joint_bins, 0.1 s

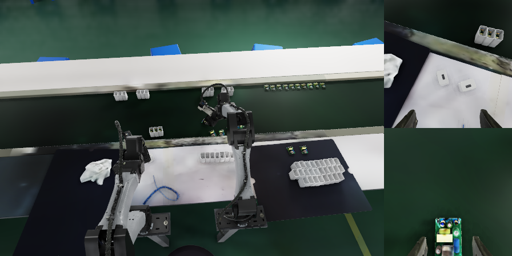R joints 0 147 108 -27 -28 -47, 558 -121 8, 35 47 -81, 79 -61 0, 48. L joints -2 55 34 -30 -14 -16, 269 232 178, 62 22 -75, 33 -94 -1, 66. Camera -157 8 984, 56 -3 -83, -7 -100 -1

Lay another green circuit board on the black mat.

128 128 128 128 128 128 134 128 128 128 128 128 128 183
